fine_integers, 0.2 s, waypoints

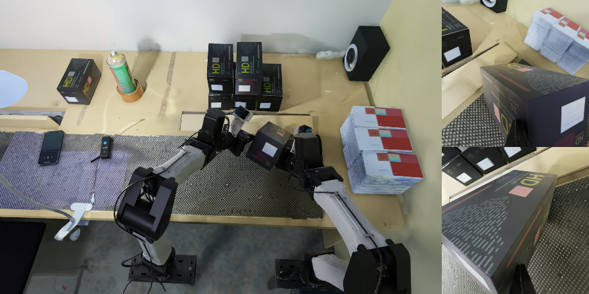R 343 -140 154, 64 23 -73, -13 -91 -40, 0. L 400 -40 169, 41 -79 -46, -78 -56 27, 0. Camera -82 33 950, 49 3 -87, 4 -100 -1
34343,-13982,15385,-26121,3727,-9163,0,40045,-3959,16851,20613,-8514,10362,0

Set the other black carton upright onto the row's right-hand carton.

41113,-14264,21059,-24608,2337,-11117,0,42165,-9789,19200,18667,-9529,9626,0
